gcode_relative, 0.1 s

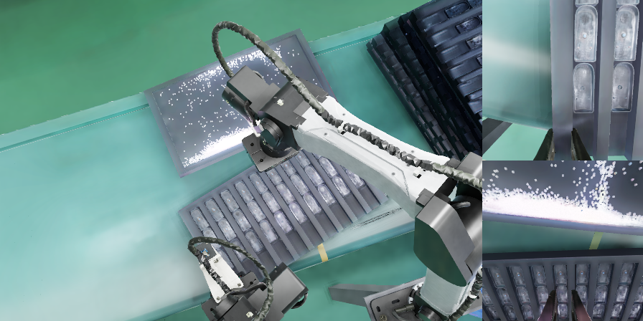R 339 -62 80, 5 3 -100, 21 -98 -2, 16. L 137 87 27, 32 9 -94, 25 -97 -1, 18. Camera 143 60 860, 25 -8 -96, -31 -95 0

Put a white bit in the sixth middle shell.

T1 G91 G1 X22.9 Y-11.1 Z-0.6 A0.2 B0.0 C0.2 S17.2
T2 G91 G1 X0.0 Y0.0 Z0.0 A0.0 B0.0 C0.0 S15.5
